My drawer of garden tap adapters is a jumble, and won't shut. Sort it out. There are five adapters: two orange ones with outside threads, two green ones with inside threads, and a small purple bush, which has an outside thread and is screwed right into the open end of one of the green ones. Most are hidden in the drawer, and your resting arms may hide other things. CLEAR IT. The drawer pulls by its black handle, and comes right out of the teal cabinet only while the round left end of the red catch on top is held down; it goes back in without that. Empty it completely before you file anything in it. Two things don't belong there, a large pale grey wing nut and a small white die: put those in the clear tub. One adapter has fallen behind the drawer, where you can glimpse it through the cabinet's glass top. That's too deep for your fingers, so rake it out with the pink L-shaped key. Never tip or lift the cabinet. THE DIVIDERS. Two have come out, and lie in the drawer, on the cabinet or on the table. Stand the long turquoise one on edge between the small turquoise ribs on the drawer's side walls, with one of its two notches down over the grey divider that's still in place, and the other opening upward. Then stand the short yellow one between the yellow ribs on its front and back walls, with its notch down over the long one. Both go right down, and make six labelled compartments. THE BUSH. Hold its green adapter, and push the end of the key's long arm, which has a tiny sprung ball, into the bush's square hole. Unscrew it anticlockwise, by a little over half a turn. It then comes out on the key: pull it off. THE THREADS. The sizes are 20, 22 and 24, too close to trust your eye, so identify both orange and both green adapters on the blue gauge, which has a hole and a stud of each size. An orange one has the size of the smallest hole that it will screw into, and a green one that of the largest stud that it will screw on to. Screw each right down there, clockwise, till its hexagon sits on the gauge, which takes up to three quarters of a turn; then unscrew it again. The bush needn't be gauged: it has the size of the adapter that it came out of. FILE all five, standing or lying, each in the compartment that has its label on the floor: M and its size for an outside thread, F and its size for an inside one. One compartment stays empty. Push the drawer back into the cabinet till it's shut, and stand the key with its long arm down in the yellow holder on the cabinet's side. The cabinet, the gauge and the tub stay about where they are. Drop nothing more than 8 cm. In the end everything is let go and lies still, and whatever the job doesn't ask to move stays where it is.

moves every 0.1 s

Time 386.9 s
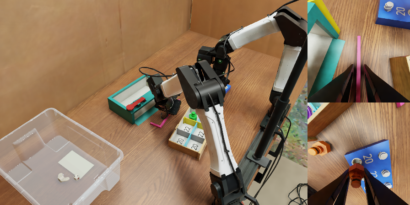C541 R569682471499600500448499586030 L520693458529580553587501451024

R502508498499501497490
R502508498499501497490
R502508498499500497490
R502508498499500497490
R502506498
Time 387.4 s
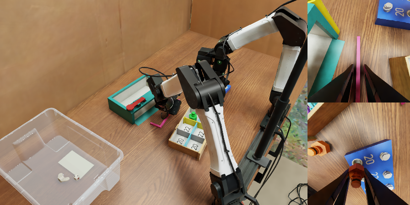C541 R569683471501600499448501586030 L521693458530580553587500451024

R501504499
hold
hold
hold
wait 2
R499502500500493500490
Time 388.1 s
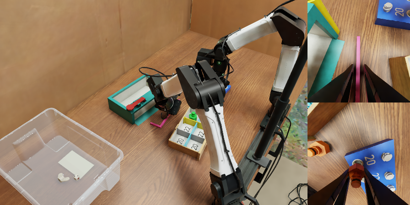C541 R569684471501600499449502586030 L521693458530580553587500451024

R497504500500486500490
R498504499500479500490
R499503499500475500490
R499502499500473500490
R500503498500472500490
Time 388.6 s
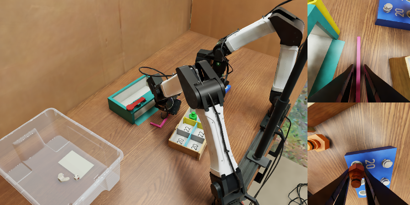C541 R569685471501600499434501575030 L521692459530579553587500451024

R500503498500472499490
R500503498500472499490
R499503499500472500490
R500503499500471500490
R500503498500471500490
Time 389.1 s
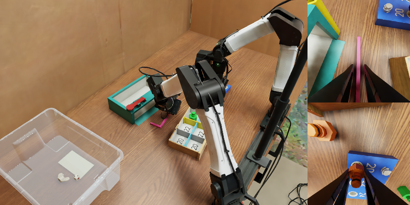C541 R569686471501600500413501549030 L521692459530579553587500451024

R500503498500471500490
R500503497500471499490
R500503497500471499490
R500503498500471499490
R501503498500471499490
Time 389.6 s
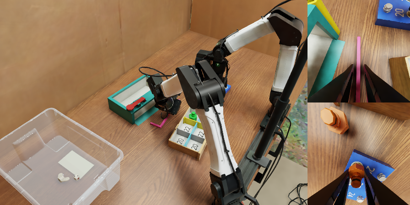C541 R569686471501600500403501524030 L521692459530579553587500451024

R501503498500485499490
R501503497499500499490
R501503497499505499490
R501503497499504499490
R501503497
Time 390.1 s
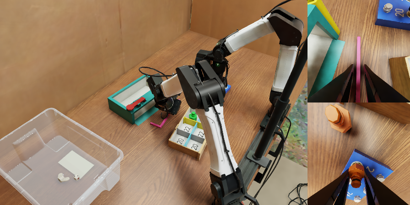C541 R569686471501600501401501517030 L521692459530579553587500451024

R501503497
R501503497
R501503497
R501503497
R501503497
R501503497499507499490
R501503497499515499490
R501503497499537499490
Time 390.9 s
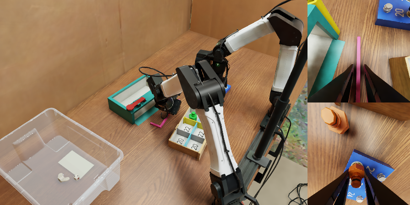C541 R569686471501600500404501526030 L521692459530579553587500451024

R501503497499556499490
R501503498499570499490
R500503498500577500490
R500504498500565500490
R500504498500551500490
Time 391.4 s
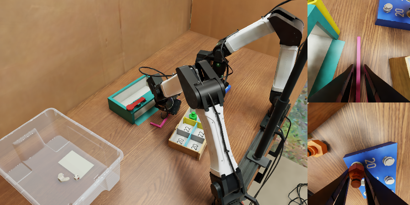C541 R569686471502600499444502583030 L521692459530579553587500451024

R500504499500555500490
R500504499500565500490
R500504500500575500490
R499504500500580500490
R499505500500566500490
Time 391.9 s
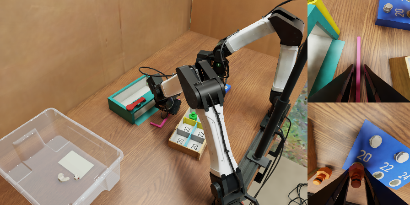C541 R569686470501600498527502596030 L521692459530579553587500451024

R500506500501552499490
R500506501501555499490
R501506501501565499490
R501506501501556499490
R500506501501542499490
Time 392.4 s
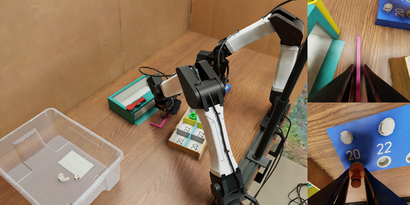C541 R569686470500600497579502561030 L521692459530579553587500451024

R501506501501533499490
R501506501501529498490
R501506501501528498490
R501506501501527498490
R501506502502527498490
